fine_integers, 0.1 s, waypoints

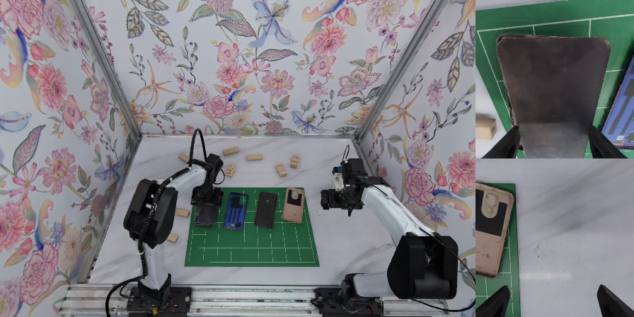R 299 -304 108, 30 -1 -95, 1 -100 1, 86. L 322 170 45, 2 -2 -100, -8 -100 2, 71. Camera -140 57 897, 64 0 -77, 0 -100 0
29895,-30429,10844,30979,170,4792,8590,32226,16956,4481,31195,-1257,257,7089

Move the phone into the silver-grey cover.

29894,-30427,10780,31029,169,4779,8576,32527,16955,3918,31148,-1821,598,6669
